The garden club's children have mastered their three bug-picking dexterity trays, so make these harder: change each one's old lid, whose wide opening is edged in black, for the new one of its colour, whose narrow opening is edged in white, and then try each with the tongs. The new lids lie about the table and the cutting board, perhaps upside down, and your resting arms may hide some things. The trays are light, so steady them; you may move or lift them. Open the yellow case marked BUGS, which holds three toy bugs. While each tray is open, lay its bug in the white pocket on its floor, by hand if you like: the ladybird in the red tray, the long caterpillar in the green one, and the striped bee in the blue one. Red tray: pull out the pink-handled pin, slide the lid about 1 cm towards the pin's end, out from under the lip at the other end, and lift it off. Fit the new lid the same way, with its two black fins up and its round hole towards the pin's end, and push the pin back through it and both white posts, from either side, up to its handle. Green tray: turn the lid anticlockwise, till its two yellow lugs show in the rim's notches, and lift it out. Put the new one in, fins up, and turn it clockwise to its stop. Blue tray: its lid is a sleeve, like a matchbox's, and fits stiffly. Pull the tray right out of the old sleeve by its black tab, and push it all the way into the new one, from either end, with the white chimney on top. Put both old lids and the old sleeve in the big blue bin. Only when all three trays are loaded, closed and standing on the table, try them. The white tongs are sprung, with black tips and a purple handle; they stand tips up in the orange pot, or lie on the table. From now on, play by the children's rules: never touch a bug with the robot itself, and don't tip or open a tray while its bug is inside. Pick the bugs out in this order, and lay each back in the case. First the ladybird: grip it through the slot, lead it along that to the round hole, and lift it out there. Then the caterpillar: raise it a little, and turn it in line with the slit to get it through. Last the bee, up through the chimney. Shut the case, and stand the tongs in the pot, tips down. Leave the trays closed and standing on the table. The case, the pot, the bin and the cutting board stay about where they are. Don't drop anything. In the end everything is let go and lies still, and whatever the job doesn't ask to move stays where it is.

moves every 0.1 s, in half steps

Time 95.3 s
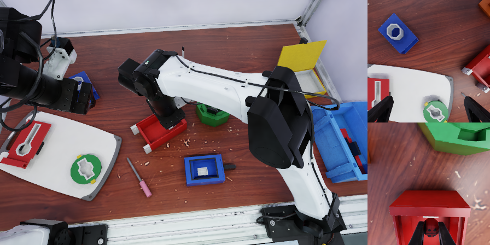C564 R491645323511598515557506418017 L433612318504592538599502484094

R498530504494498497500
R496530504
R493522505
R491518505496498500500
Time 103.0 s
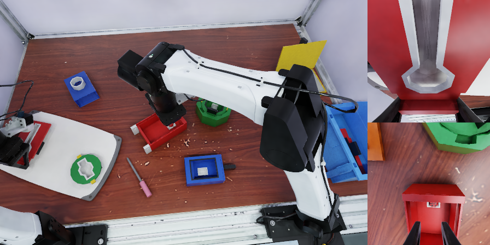C564 R490639324505598518557511419025 L382648288496596474598499480066

hold
hold
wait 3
L500476500
L502450502
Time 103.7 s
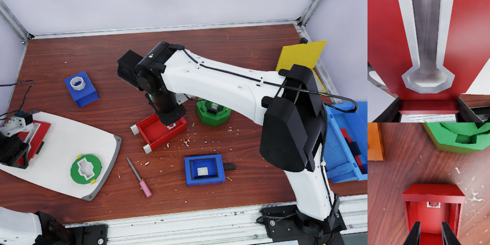C564 R490639324505598518557511419025 L382647288496597474598499480066

L505436513502504504490
L508434521503508508490
L524448541507518515490
L536460562512526521490
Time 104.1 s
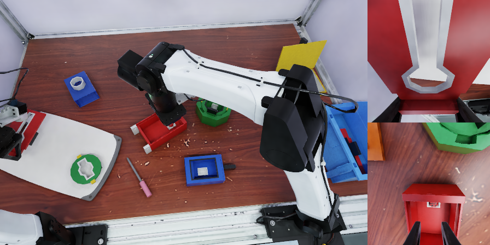C564 R490639324505598518557511419025 L383638293489597480596505473066

R490476515496498502500 L555470594523538530490
R481450528493496505500 L565474617534542538490
R483422530484486515510 L580482626546542539490
R500410516472476517510 L590488625551540535490
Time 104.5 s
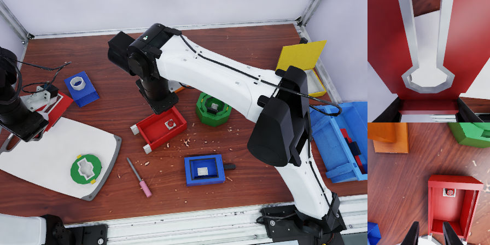C564 R483629329497598519559517421032 L396634308471596500583525450066

R520412504465466525517 L599488620555536530490
R523418494463456531512 L605484619562534526490
R523420486466444543518 L618480606565532518490
R511408487472438558512 L627474599567530513490
